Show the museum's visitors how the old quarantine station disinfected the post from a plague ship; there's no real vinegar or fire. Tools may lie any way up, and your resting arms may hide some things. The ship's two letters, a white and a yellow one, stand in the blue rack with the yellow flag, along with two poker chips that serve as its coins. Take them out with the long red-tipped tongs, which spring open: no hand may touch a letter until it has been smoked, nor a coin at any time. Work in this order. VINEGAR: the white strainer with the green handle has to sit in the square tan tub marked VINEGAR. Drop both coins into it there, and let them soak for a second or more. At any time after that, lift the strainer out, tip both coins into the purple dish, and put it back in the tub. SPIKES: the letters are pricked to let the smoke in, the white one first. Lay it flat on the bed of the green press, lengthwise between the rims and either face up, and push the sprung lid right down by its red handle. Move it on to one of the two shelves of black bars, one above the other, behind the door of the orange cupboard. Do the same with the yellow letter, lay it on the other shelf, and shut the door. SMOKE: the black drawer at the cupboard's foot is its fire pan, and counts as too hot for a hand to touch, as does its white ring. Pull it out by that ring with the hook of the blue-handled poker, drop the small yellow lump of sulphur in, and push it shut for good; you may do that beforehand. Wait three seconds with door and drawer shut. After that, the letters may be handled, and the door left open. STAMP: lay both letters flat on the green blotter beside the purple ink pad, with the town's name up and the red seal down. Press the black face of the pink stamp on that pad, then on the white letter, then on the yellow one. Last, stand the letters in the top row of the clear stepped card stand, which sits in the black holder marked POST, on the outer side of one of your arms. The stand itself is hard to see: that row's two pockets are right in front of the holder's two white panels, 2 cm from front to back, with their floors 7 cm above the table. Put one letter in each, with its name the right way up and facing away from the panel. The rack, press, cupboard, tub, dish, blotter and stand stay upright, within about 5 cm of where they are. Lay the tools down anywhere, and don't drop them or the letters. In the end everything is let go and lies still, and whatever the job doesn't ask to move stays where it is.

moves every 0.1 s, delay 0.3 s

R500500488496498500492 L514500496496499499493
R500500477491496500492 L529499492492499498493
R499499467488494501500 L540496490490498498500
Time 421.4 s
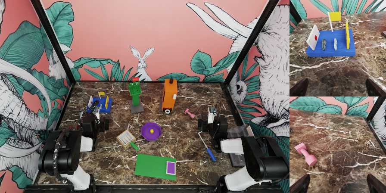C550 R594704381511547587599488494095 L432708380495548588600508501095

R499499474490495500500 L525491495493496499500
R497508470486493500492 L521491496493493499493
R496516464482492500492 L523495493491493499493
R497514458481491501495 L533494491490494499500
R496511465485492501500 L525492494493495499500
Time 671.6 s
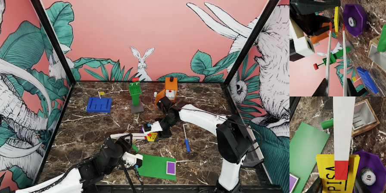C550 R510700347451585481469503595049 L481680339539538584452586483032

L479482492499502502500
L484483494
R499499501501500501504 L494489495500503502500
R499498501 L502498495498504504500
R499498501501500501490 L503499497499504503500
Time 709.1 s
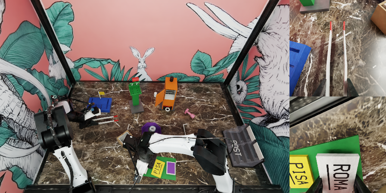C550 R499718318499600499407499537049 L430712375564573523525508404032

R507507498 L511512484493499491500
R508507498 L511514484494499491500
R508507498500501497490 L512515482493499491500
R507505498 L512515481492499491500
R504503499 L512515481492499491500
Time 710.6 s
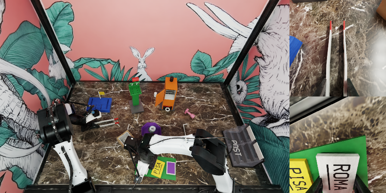C550 R501721318500600500407500538049 L430721375567571521526504404032

L508503486494500494500
L505501490496500496500
L504501494497500498500
L502501496
L501501498
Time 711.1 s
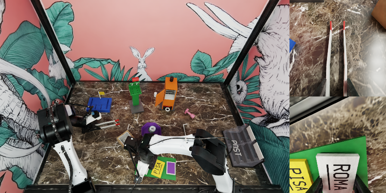C550 R501721318500600500407500538049 L432722372571568519527499404032

hold
hold
hold
R500500500500499500514 L500501500499500501528
R500500500500499500512 L500501500499500501528
R500500500500499500509 L499501501500500501515
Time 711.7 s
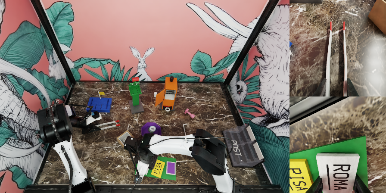C550 R501721318500600500407500538049 L433722371572567518527497404032

L499500502
L499500502
L499500502
L498500502
L498500502
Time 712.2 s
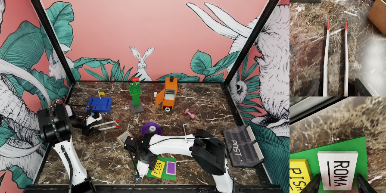C550 R501721318500600500407500538061 L433722371572567517527496404059

R501485499 L498500501
R503470499 L498500501
R502467499 L498500501
R496453503501501505500 L496488501
R492442506501503508500 L493476500
R499447512500507513500 L490467499501501502500
R507459517499512516500 L487458498
R521474523497517517500 L486457499503501501500
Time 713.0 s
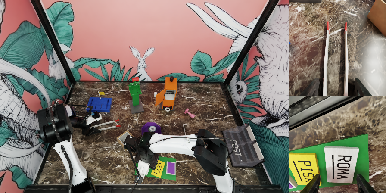C550 R502714317502600499407502537061 L433722370572568516526495404059

R526485526496520517500 L486461498
R523488528497521519500 L492472497
R518487529498521522500 L496481496
R516485530499521523500 L500485497
R515484531499521524500 L499486499
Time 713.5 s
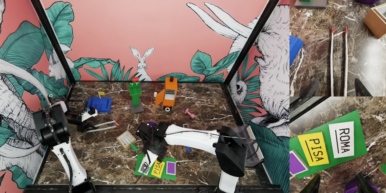C550 R510707324490599497415492552061 L428712371571569517527495404059

R515484531500520524500 L499486501503500500500
R515484531500520523500 L498486501504500500500
R515484532500520523500 L498487502504500500500
R515483533500520523500 L498490502503500500500
R517483533500520523500 L500494502
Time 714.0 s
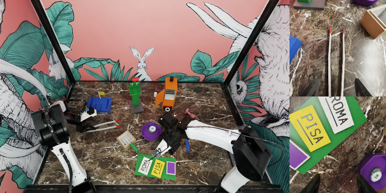C550 R524707335471596499435481574061 L428711370571569515526493404059

R517483533501520523500 L501498501
R517482533502520523500
R518481533502520523500
R518482534502520523500
R519483534502519523500
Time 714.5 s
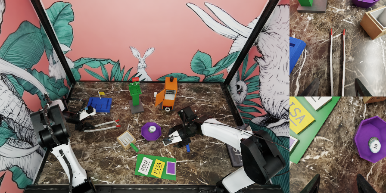C550 R536707346454589506463475589061 L427708370571569516526496404059

R520485534501519522500
R521487534500519522500
R521488534500520522500
R522489533500520522500
R523486533501520522495
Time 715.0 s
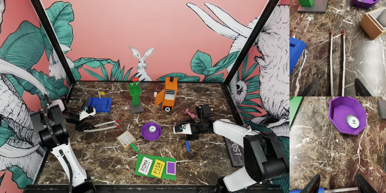C550 R548706358441578519495473596061 L427708370571569517526496404059

R524484536502520521495
R525484536502520521500
R526484536502520521500
R527484535502520521500
R528483536503520521500
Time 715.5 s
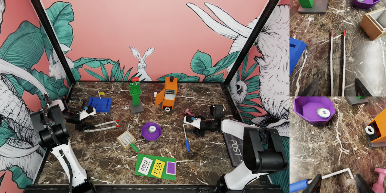C550 R560707369434567534528479594056 L427708370571568517526496404059

R529481537503520521500
R530480537504519520500
R521480528505513515500
R518481528506512513500
R516481528507510511500
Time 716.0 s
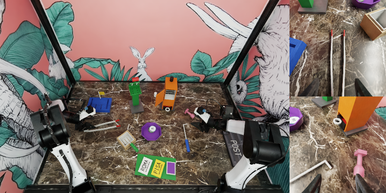C550 R574707381434554552558493581056 L427708370571568517526496404059

R515484526507509510500
R510489522507506508500
R504490518507503505500
R500492515507501504500
R499492513506501503500
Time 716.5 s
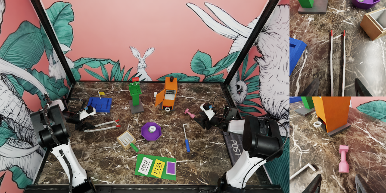C550 R579708387437549560569500572056 L427708370571568517526496404059

R499492512506501502500
R498493511506500502500
R498494510506500501500
R498496510505500501500
R499494509505500501500
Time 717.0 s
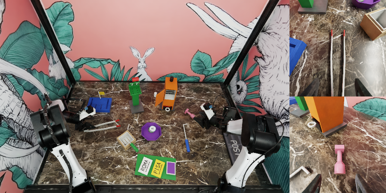C550 R579711390437547562571503570056 L427708370571568517526496404059

R500491509505500501500
R501489509506501501500
R501488509506501500500
R501488509506501500500
R501489508505500500500
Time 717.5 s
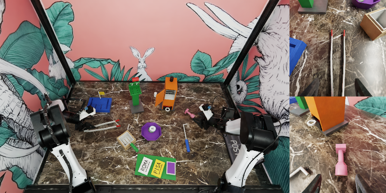C550 R579713390436547561571504571056 L427708370571568517526496404059

R501490507505500500500
R501492505504500500500
R501493504503500500500
R500495502
R500496501
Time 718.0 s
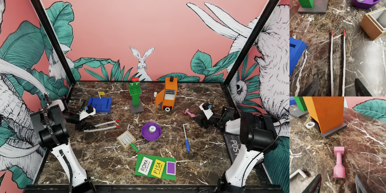C550 R579711391437545563571502570056 L427708370571568517526497404059

R500496501
R500497501
R500497501
R500497501
R500497501
R500497501
R500497501
R500497501
R500497501
R500497500
R500498500
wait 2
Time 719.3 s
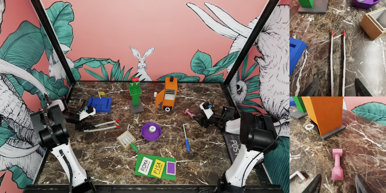C550 R579710392437544564571500570056 L427708370571568517526497404059

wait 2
R498505504
R496511507502500500500
R494516509
R493523508
R494524506
R496520506
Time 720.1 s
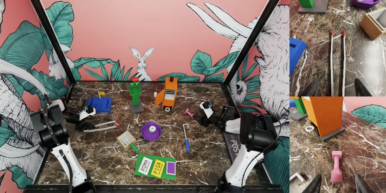C550 R578710393436542565571498571056 L427708370571568517526497404059

R497517506
R498517505499502500500
R498519504498502500500
R498520504497502499500
R498519503497502499500
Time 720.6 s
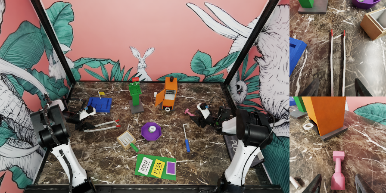C550 R576714395435541564570499572056 L427708370571568517526497404059

R500517502497502499500
R501515501498503499500
R502515501498503499500
R502514501498503499500
R501515500497502499500
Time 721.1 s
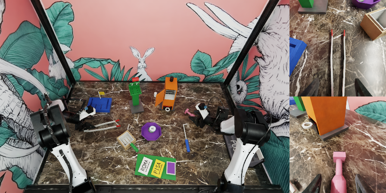C550 R575716396434541563569500572056 L427708370571568517526497404059

R501513499497502499500
R500507499
R500503500
hold
hold
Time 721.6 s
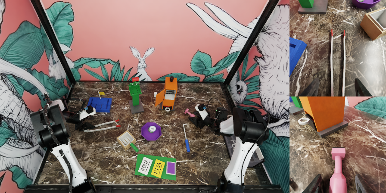C550 R575719396436543564571500571056 L427708370571568517526497404059

R500501498
R500501498
R500501498
R500501498
R500501498
R500501498
R500501498
hold
R499501498
R500501498
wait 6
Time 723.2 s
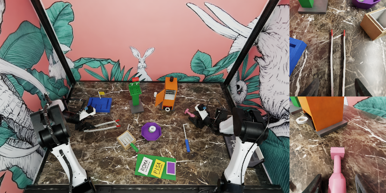C550 R575720396437543564571500570056 L427708370571568517526497404059

hold
R499499500500500500460
R499499500500500500460
R499499500500500500475
R500499501500500500489
R500499501500500500489
R500499501500500500489
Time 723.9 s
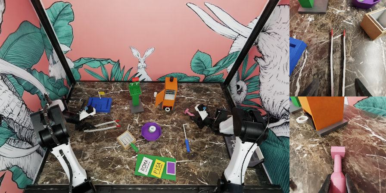C550 R575720396437544564571501570023 L427708370571568517526497404059

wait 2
R500490499499500501490
R499481497498500501490
R500468496497501500490
R501457498498502499490
R497464487493505498490
R493479476486508496490
R487493465479510495490
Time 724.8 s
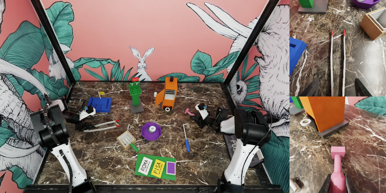C550 R575714394436545562571503570023 L427708370571568517526497404059

R486501459474512494490
R488502459473514493490
R490502459473515492490
R491500461474516492490
R492498463475517492490
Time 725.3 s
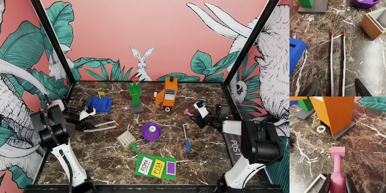C550 R569706384442558557575511565023 L427708370571568517526497404059

R492496463476517492490
R492493465476517491490
R492489467477517491490
R492487468478517491490
R492488466478517491490
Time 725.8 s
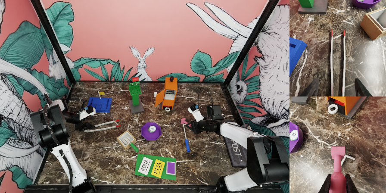C550 R561706367456580540585523547023 L427708370571568517526497404059

R492488464478517491490
R491490465478516491490
R490491466479516491490
R490491466478515491490
R489493465477515490490
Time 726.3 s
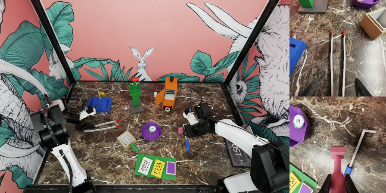C550 R555703354467592522592526530023 L427708370571568517526497404059

R489493463476516490490
R488492460475515490490
R488490460476515491490
R487489459475515491490
R486489458475515491490
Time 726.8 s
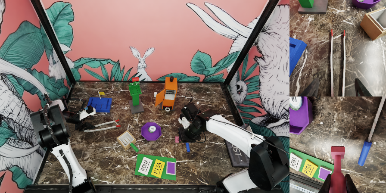C550 R547701341477597500597523510023 L427708370571568517526497404059

R486489458475515491490
R486488457474515491490
R486487458474514491490
R491489468480511493490
R491493472483509493490
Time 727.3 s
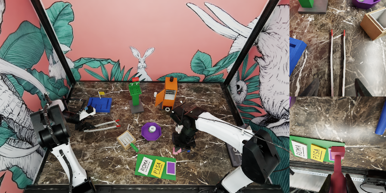C550 R540698325484595472598514489023 L427708370571568517526497404059

R491496476485508494490
R491497480487506495490
R495502487491504496490
R499504492495503496490
R501507495496502496490
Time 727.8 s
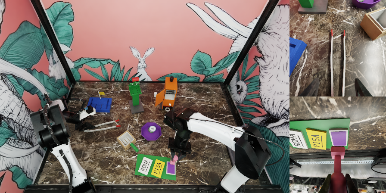C550 R535697315485588456597505477023 L427708370571568517526497404059

R502509495497501497490
R503512495497500496490
R504512494497500496490
R504512495497500496490
R505511495497500496490
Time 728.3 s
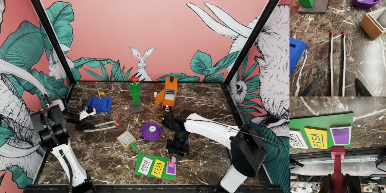C550 R534699314484588454597504474023 L427708370571568517526497404059

R505508495497500497490
R505505495497500497490
R505503495497500497490
R505503495497500497490
R505503494497500496490
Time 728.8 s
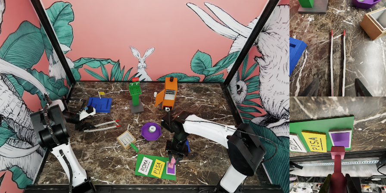C550 R533702314484588454596504474023 L427708370571568517526497404059

R505502495497500497490
R504501495498500497490
R504500496
R503499496
R502499497
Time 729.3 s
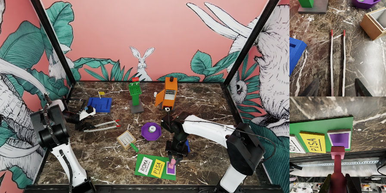C550 R534703314485587453596502474023 L427708370571568517526497404059

R501499499
hold
hold
hold
hold
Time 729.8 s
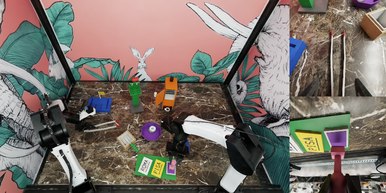C550 R535703313487587452596500474023 L427708370571568517526497404059

R499508501502499500490
R499514501
R499518500503499501490
R497518503503500501490
R496516505504500502490
R495512506503500502490
R496511505503500502490
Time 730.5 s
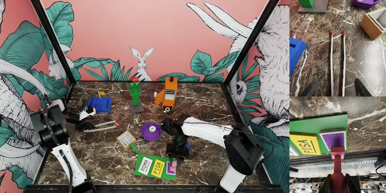C550 R536706311488587451597499475023 L427708370571568517526497404059

R496511505502500502490
R497512504
R497514503
R497516503
R497516503
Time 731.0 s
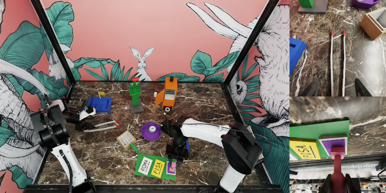C550 R535708312488587452597499474023 L427708370571568517526497404059

R497515504
R497515504
R497515504
R497515504
R497515504
R497515504
R497515504
R497515504
R497515504
R498497503
R498478503503500502490
R489472504502501502490
R480467505502501502490
R466475507502501503490
R460486506
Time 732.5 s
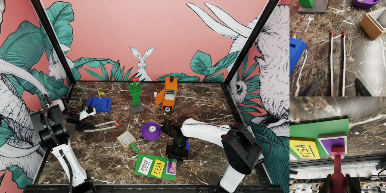C550 R535707311488587451597499474023 L427708370571568517526497404059

R464496504
R462499504
R458496505
R462494505500502503490
R460494505500502503490
